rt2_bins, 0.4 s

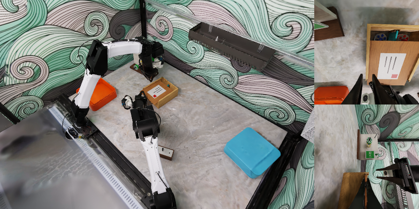R 366 207 58, 75 66 1, -1 -1 100, 4. L 444 220 109, 10 -1 -100, -6 -100 0, 23. Camera -96 -360 821, 46 44 -77, 69 -72 0

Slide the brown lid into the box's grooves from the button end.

0 128 128 128 128 128 128 255 128 128 128 128 128 128 190
